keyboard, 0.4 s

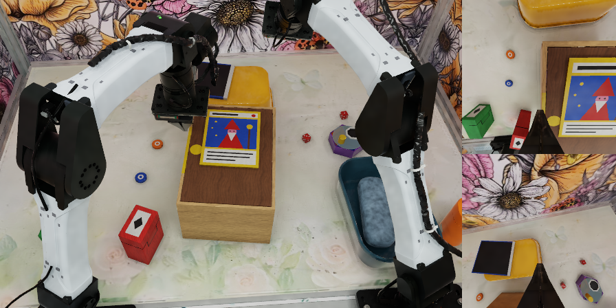R 117 571 794, 2 73 68, 99 7 -11, 0. L -93 646 578, 1 99 13, 100 0 -7, 0. Camera 813, 0 79 61, 100 0 0

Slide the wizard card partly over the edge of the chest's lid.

L> f12 s1
